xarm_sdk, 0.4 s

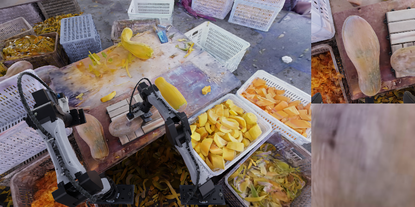R 388 113 78, -21 48 -85, 77 62 16, 93. L 257 367 294, 40 15 -91, 35 -94 0, 93. Camera -80 -22 927, 56 3 -83, 1 -100 -3
right.set_servo_cartesian([387.9, 112.7, 78.5, 169.6, -29.8, 134.3])
right.set_gripper_position(850)
left.set_servo_cartesian([257.2, 366.7, 294.5, 179.9, -25.1, 20.2])
left.set_gripper_position(850)

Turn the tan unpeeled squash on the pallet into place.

right.set_servo_cartesian([409.2, 72.1, 127.1, 168.5, -25.3, 133.2])
left.set_servo_cartesian([257.2, 366.5, 294.5, 179.9, -25.2, 20.2])
